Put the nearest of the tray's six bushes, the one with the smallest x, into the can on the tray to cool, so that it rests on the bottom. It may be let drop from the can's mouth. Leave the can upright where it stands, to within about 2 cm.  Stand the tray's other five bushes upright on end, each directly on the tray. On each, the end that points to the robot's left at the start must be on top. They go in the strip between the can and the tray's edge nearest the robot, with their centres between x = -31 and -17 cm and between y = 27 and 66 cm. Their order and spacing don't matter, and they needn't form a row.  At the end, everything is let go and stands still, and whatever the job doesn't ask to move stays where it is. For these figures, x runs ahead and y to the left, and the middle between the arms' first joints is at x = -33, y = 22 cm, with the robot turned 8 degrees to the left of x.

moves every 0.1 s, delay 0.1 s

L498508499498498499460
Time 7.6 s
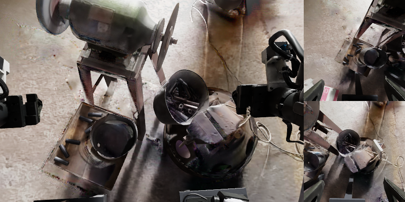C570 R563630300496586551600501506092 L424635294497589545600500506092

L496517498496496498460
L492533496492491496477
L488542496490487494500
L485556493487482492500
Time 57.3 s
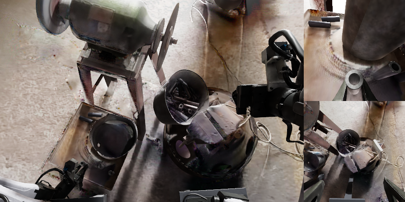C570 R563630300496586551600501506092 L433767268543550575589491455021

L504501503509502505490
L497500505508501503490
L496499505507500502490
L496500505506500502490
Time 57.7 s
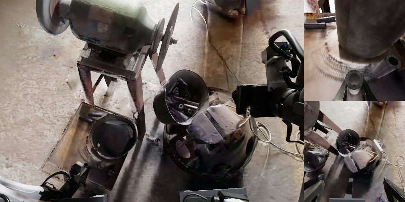C570 R563630300496586551600501506092 L434769268543547577588497453021

L496502504504500502490
L496504503503501502490
L496505502502501503490
L495505501501501504490
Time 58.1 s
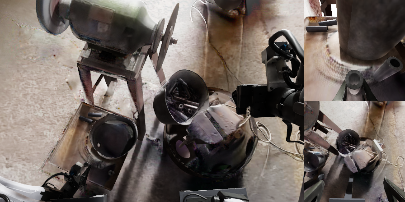C570 R563630300496586551600501506092 L435769269543544579589497454021

L496505500500501504490
L496505500499502504490
L496505500499502503490
L496505500499502504490
L495505500499502504490
L496505500499502504490
L495505500499502504490
L495505500499502504529
L495505500499502505529
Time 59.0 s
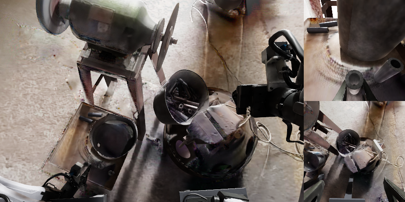C570 R563630300496586551600501506092 L434770269543543580589497454026

L496504500499502504522
hold
hold
L498498501
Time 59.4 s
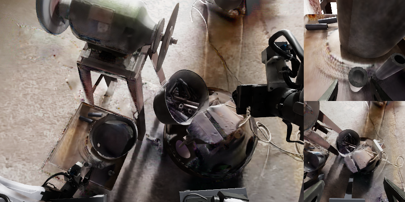C570 R563630300496586551600501506092 L434771269542545578588498453048

L496494497499501503500
L493491493497501504500
L484484484489502505500
L475478477484503506500
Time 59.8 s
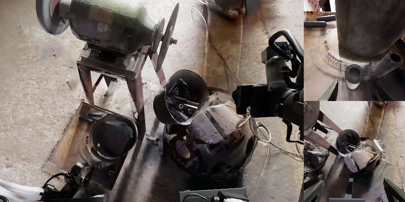C570 R563630300496586551600501506092 L434770266543549576589492454048

L466479479473502502500
L464483483465501495500
L470486495458496486500
L474489505455490481500
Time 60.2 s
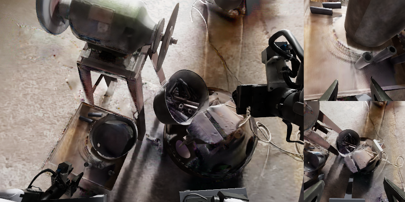C570 R563630300496586551600501506092 L424763262548566557587474458048

L478493519455484481500
L478494530456480484500
L485494541458477489500
L489493549459475492500
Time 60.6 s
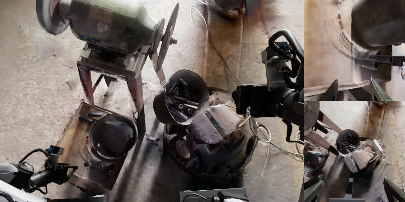C570 R563630300496586551600501506092 L420762270558576530581444485048

L496493554459472495500
L496493560460470498500
L498493563461468500500
L500493564462466502500
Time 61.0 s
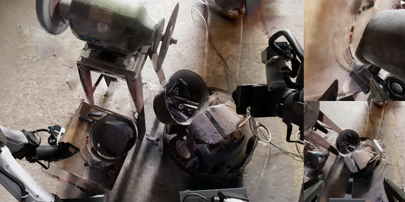C570 R563630300496586551600501506092 L421761287558581508577442527048

L503497561462464504500
L507501554461463505500
L508505547461462508500
L506505545462463511500
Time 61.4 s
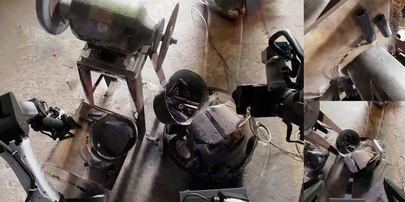C570 R563630300496586551600501506092 L423761308555584495564463567048

L504506539467467512500
L503508533471471512500
L502514521479478510500
L501519513486484508500
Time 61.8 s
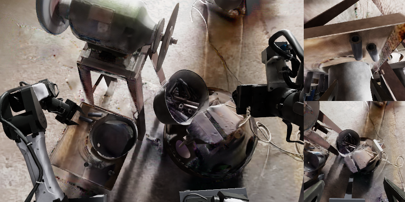C570 R563630300496586551600501506092 L424763321549585484543491590048

L500514503490491505500
L500506498493495503500
L500501499497498503500
L500498501499499503500
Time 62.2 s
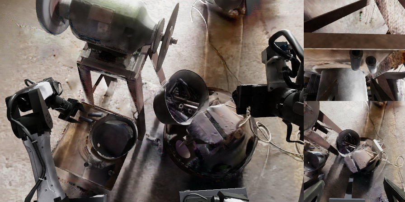C570 R563630300496586551600501506092 L425767321549585482536499593048

hold
L500498500
L501498499
L501498499
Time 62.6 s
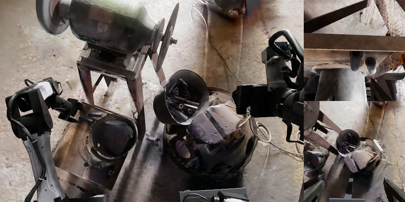C570 R563630300496586551600501506092 L424767321548586482535500594048

L501498499
L501497499
L501497499
L501497500
L501497500
L501497500
L501497500
L501497500
L501497500
L500497501
L499496502
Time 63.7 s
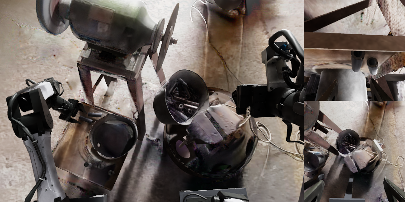C570 R563630300496586551600501506092 L425768321547586481536501593048

L498496502
L499496503
L499496503
L498495504
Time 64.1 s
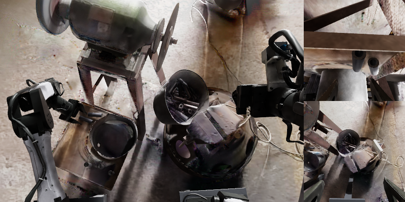C570 R563630300496586551600501506092 L425768320547586480536502593048

L498495504
L498495504
L500503505501501500490
L502510506501502500490
L501517506501502500495
L502525500
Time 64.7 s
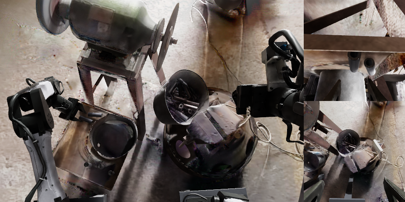C570 R563630300496586551600501506092 L425768324546587483537499593039

L503528493497501499500
L502525492497501499500
L501519495
L501517497
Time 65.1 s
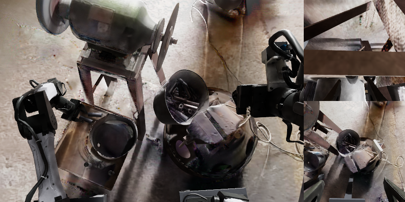C570 R563630300496586551600501506092 L425773323546587481537500593039

L502517494
L503516491
L503512493
L502508496
